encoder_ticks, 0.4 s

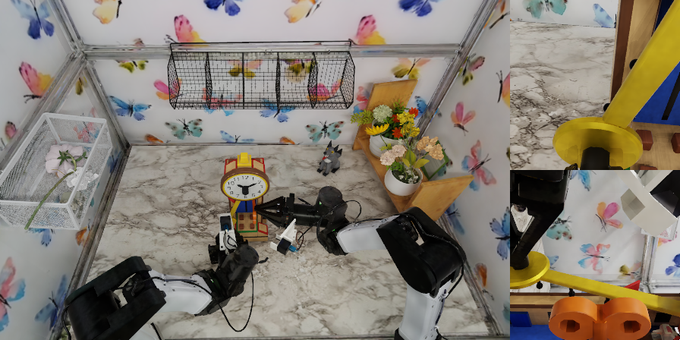R joints 28 110 49 62 -51 -89, 327 48 181, 15 99 0, 0 0 100, 7. L joints -54 88 24 35 -57 -26, 306 136 115, 96 12 -25, 13 -99 2, 17. Camera -120 62 867, 65 0 -76, -1 -100 0
2368,3300,2604,2757,1469,1035,7,1437,3046,2321,2449,1404,1754,17

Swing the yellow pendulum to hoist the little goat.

2361,3314,2625,2748,1462,1035,0,1437,3046,2321,2449,1404,1754,17
